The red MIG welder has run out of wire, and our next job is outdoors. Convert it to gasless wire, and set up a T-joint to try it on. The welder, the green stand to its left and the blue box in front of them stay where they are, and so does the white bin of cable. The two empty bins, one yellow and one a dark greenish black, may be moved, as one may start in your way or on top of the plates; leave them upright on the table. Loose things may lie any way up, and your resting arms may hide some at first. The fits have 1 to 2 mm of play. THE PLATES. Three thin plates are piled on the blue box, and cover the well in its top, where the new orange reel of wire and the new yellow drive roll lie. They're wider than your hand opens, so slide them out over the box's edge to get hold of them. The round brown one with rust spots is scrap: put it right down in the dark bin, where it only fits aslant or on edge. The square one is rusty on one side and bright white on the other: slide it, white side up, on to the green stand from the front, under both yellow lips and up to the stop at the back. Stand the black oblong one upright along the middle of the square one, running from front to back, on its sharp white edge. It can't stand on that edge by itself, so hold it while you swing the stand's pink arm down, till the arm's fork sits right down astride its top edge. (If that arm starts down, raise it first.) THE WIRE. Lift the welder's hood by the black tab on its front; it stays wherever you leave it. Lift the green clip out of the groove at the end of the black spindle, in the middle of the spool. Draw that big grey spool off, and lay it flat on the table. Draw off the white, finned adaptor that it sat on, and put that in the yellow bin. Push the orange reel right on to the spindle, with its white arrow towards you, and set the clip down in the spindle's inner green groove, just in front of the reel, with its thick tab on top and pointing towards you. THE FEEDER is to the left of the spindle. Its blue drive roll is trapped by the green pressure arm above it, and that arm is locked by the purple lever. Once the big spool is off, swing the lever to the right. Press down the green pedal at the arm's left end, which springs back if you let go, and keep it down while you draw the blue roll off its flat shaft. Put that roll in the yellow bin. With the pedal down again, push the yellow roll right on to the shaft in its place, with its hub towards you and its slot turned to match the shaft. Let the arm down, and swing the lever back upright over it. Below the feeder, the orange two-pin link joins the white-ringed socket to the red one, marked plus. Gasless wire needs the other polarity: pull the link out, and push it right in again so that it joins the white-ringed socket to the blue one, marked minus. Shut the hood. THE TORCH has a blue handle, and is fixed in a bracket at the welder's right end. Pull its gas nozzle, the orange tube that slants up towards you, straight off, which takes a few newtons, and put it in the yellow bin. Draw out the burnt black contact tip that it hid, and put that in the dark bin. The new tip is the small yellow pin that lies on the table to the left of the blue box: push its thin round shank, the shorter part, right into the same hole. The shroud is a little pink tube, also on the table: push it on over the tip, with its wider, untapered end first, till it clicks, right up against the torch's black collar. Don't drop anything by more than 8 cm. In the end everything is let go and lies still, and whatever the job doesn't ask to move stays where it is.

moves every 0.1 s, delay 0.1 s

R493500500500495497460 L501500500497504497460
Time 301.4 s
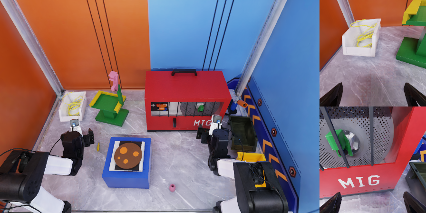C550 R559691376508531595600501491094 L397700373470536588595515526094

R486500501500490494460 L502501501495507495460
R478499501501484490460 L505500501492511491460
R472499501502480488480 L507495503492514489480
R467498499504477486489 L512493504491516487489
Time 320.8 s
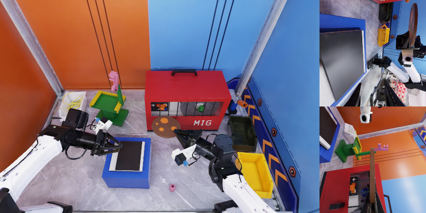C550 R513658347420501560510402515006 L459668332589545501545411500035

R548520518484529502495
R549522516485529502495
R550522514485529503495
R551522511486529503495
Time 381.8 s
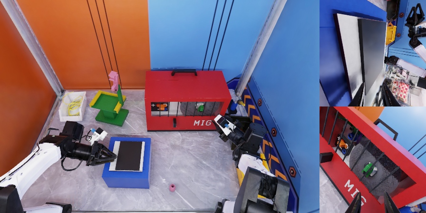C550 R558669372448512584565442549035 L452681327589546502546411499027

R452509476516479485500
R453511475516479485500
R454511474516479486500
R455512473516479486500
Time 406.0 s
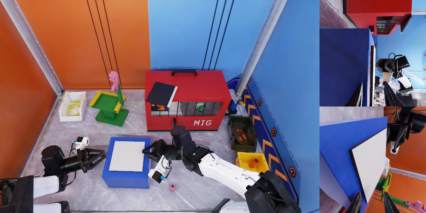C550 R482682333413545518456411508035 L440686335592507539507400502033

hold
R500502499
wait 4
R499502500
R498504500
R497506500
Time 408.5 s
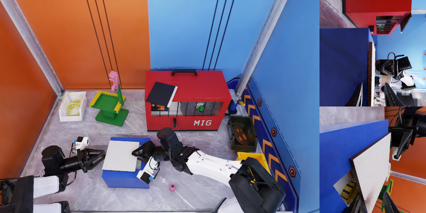C550 R471685333413547516454411509035 L440686335592507539507400501034

R489499503
R492498503
R492498503
R492497503
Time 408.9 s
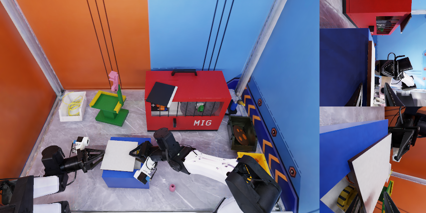C550 R469686333413547516454412510035 L440686335592507539507400501034

R490497503
R491496503
R494496503
R496495503502501502500
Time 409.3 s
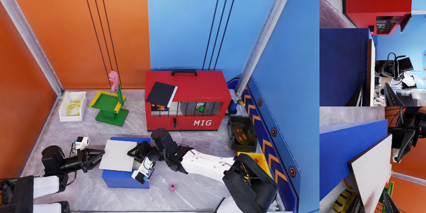C550 R466686333413548516453412510035 L440686335592507539507400501034

R497495503502501503500
R497495502502500502500
R497495502502500502500
R497495502
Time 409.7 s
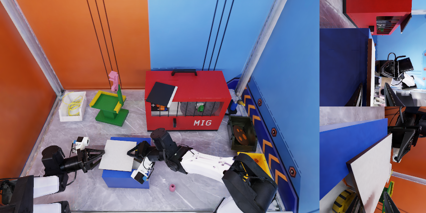C550 R466686333414548516454412510035 L440686335592507539507400502034

R498495502
R498496501
R498496501
R499497501
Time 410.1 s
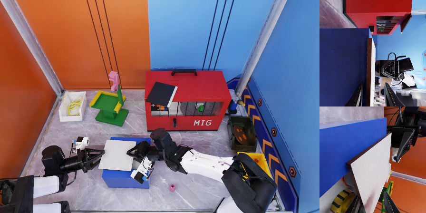C550 R466686333413547517454412510035 L440686335592507539507400502034

R499498500
hold
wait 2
R504489501 L501500502
R508480502 L501501503
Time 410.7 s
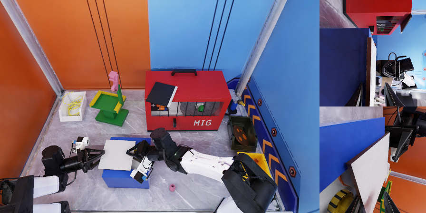C550 R465685333413546517455411509035 L440686335592507539507400502034

R511476502 L501501504
R516484499 L500499504
R520495499 L500497504
R521507497498499498500 L500496503
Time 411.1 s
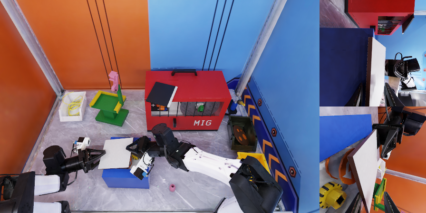C550 R466678335412544519457410507035 L440688335592507539506400504034

R519511495497499497500 L500496503
R514516492496498497500 L499497503
R510519490496498497500 L499497502
R507522490496497497500 L499497502
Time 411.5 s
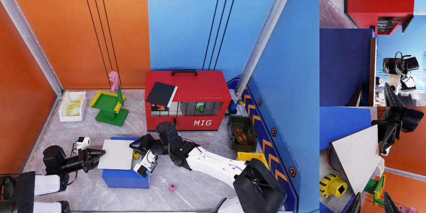C550 R469677336412543520458410507035 L440687335592507539506400503034

R506523491497498497500 L499497502
R504520492498498497500 L499497502
R504519493497498497500 L499497502
R505518494497498497500 L500497502
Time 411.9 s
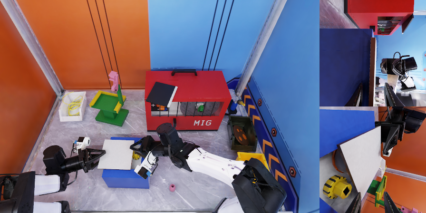C550 R470678336412543519458410507035 L440687335592507539506400503034

R506517494497499497500 L500497502
R506516494497498497500 L500498502
R506517493497498497500
R507517493497499497500
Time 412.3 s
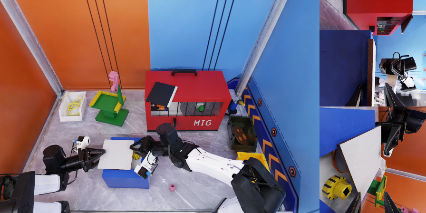C550 R469679336412543519458410507035 L440687336592507539506400502034

R505515493497498497500
R503509496
R501503498
R501502499
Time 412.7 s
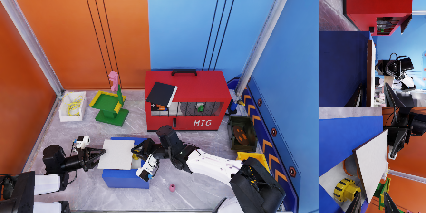C550 R470682334412545517456411508035 L440687336592507539507400502034

hold
hold
R501502500
hold
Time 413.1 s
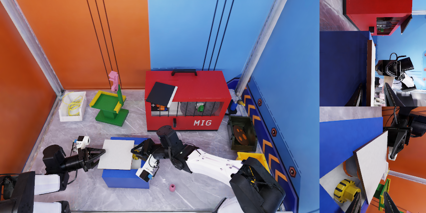C550 R470683334412545516456411508035 L440687336592507539507400502034

hold
hold
hold
R499499502502501500500
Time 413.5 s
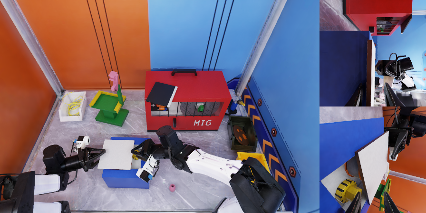C550 R471683334412546516455411508035 L440687336592507539507400502034

R498499503503501500500
R498499503503501501500
R498499503503501501500
R498498503503502501500
R498497503503502501500
R498497502503502501500
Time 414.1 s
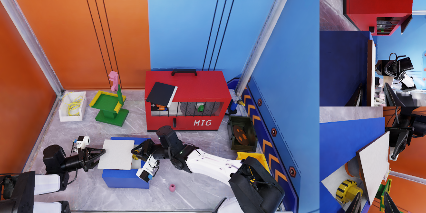C550 R471683334413546516455411508035 L440687336592507539507400502034

R499497503
R500498502
R499498501
hold
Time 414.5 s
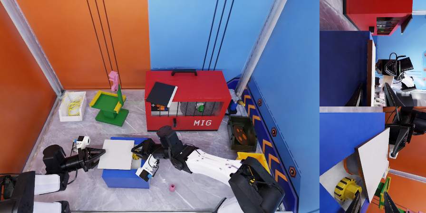C550 R471683335413545519456411507035 L440687336592507539507400502034

R499498499
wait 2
R498501499
R495503500
R492503500
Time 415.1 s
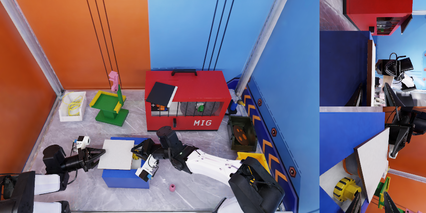C550 R470683335413545519456410507035 L440687336592507539507400502034

R490503501
R490502502
R492498503
R491495505
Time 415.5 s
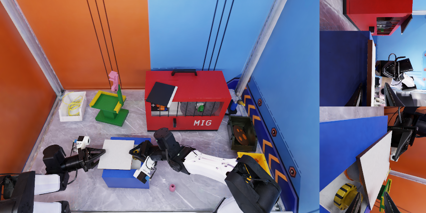C550 R468685334413546518455411507035 L440687336592507539507400502034

R489492505
R487492505
R489492505
R492492506
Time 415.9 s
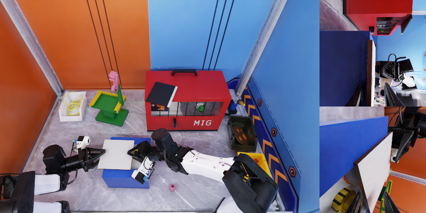C550 R466686333413546518454411508035 L440687336592507539507400502034

R494492506
R495491506
R495491505
R495492505
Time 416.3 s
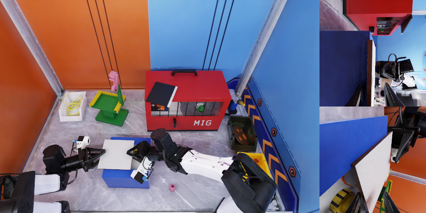C550 R466686334413546518455411508035 L440687336592507539507400502034

R496494504
R498496503
R499497501
R499497501
